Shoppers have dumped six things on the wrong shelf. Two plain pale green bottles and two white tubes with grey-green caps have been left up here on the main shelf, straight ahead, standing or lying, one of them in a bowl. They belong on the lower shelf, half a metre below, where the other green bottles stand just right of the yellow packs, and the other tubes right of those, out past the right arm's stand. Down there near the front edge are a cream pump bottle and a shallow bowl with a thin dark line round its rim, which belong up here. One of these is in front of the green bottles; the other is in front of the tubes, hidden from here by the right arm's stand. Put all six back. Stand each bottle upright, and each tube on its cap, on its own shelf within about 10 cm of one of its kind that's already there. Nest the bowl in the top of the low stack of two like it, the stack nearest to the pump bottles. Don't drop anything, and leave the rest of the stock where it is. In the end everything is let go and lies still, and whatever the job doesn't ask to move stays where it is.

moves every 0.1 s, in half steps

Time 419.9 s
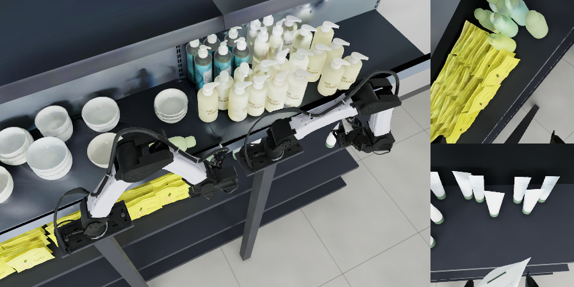C558 R623816469470558576592496539035 L487797401487584553581540457075

R481550542516504518490 L507438485485516504500
R477550545515504520490 L515434496482518505500
R480554553516504518490 L515430505481520509500
R480566559517502516490 L518418508478524510500
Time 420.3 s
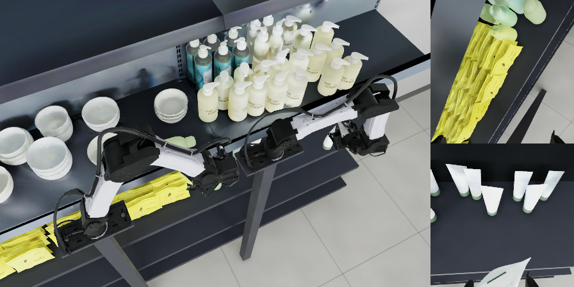C558 R623828473470557576592495540035 L486784398484588546572542445075

R466568566515502520490 L520414524478526505500
R459564569512500521490 L515418535476526504500
R459560571512500523490 L509424539475528506500
R457556575512500523490 L504432544474530508500
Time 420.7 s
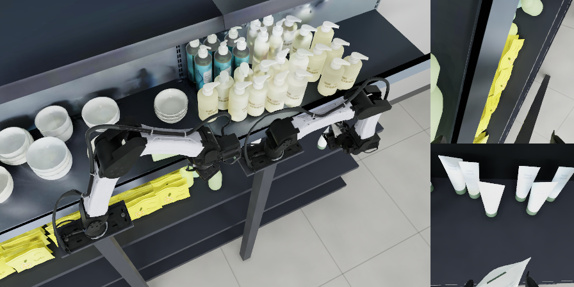C558 R621840482468557576590494542035 L486771404483591537563539433075

R453556573512500523490 L501436547475532506500
R447554573511500525490 L498440552475532506500
R445554572510500527490 L495454550476532504500
R443554571510498527490 L495468550479530503500
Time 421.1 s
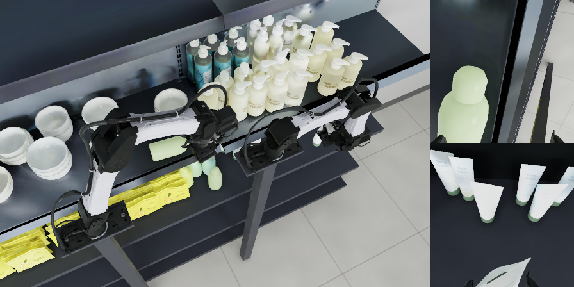C558 R618851493467557575589493544035 L484760413484594530553534422075

R442554570508498526490 L491484544478528505500
R440558565509498524490 L486498549475530506500
R437562561508498526490 L481510555473532507500
R438562553505500527490 L479516554472532509500
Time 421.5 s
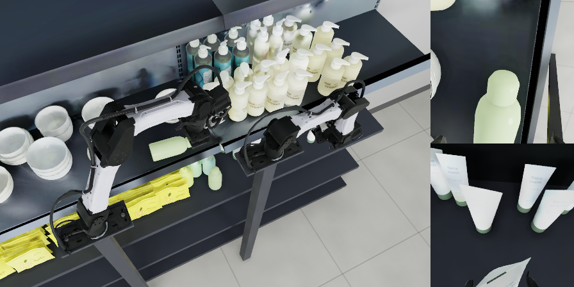C558 R615861503466556576589492545035 L480756422484596523542528414075

R443544533505500527490 L488518536478526505500
R449540521504500524490 L501518516484518501500
R458538516505500522490 L506518501488512501500
R458540514504498520490 L510518498491508500500
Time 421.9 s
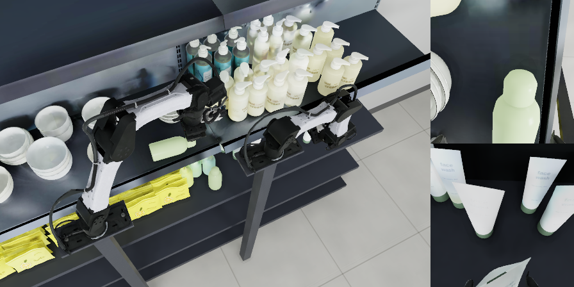C558 R613867506466555576590495544035 L479755426484597521535525410075

R453538511504496520490 L507520499491504500500
R452534509504496520490 L507520499491502500500
R454528505504496520490 L507520499491502500500
R454524505504496520490 L507518499491502500500
